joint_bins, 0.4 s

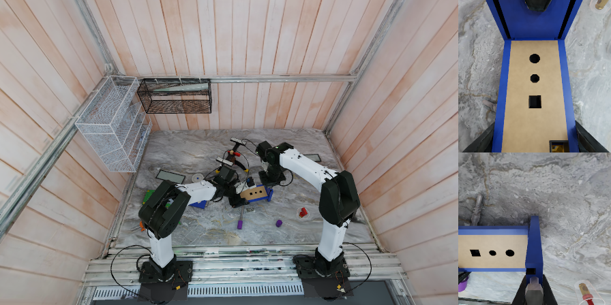R joints 29 110 91 -71 1 18, 317 -132 97, 1 -1 -100, 20 -98 1, 12. L joints -37 106 58 -5 28 31, 296 -22 42, 12 -69 -71, -98 -20 2, 74. Camera -117 59 880, 63 -1 -78, -2 -100 0

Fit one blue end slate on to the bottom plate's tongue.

128 128 128 128 129 129 0 128 128 129 128 128 128 165
